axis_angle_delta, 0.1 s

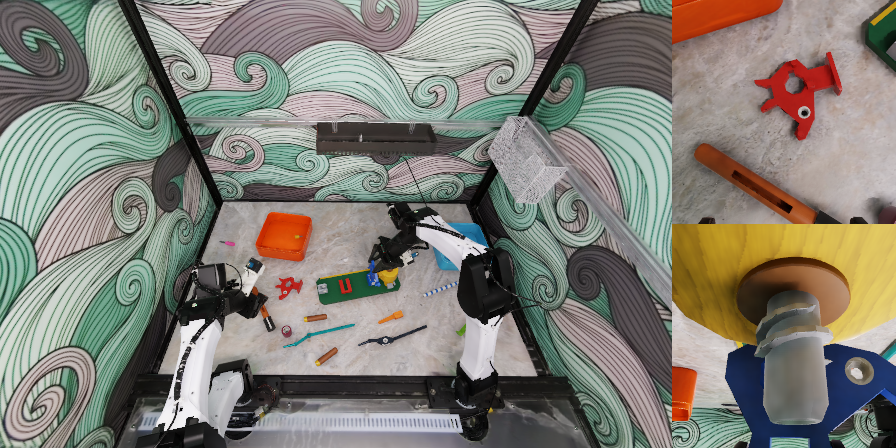R 339 -69 122, -13 58 -80, -97 -23 0, 37. L 228 286 137, 57 -28 -78, -47 -89 -2, 61. Camera -135 54 887, 65 0 -76, 1 -100 1

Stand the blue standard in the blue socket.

right position: 0.2 -0.2 -0.5; rotation: 0.50 0.25 -0.83 2.8; gripper: 3.2
left position: 0.0 0.0 0.0; rotation: 0.33 -0.20 0.92 0.1; gripper: 6.1
